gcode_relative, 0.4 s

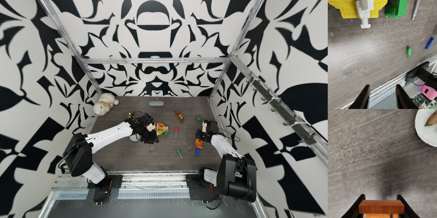R 284 -345 48, 44 4 -90, -25 -95 -17, 47. L 217 -2 107, -13 -50 -86, -2 -86 51, 36. Camera -54 -57 801, 63 -1 -78, -1 -100 1

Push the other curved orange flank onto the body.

T1 G91 G1 X16.3 Y41.7 Z4.3 A5.5 B-3.9 C0.2 S2.0
T2 G91 G1 X0.5 Y-0.6 Z-1.0 A0.2 B0.1 C0.2 S37.1
